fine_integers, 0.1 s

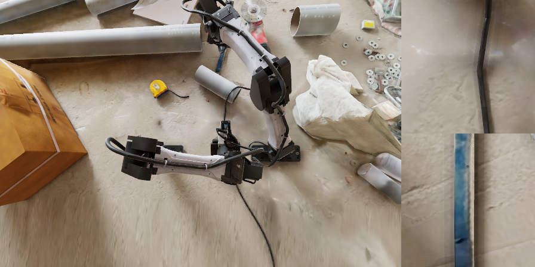R 466 -34 118, 41 -14 -90, -28 -96 2, 56. L 53 -29 117, 58 4 -81, 2 -100 -3, 43. Camera -10 -12 849, 12 10 -99, 1 -100 -10
46567,-3356,11830,29577,-4120,6658,5559,5285,-2872,11745,-29599,-221,-9487,4308

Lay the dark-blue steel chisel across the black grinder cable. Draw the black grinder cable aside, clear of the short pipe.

46974,-3014,12179,29468,-4247,6953,5500,5327,-3326,11991,-29722,-304,-9619,4249
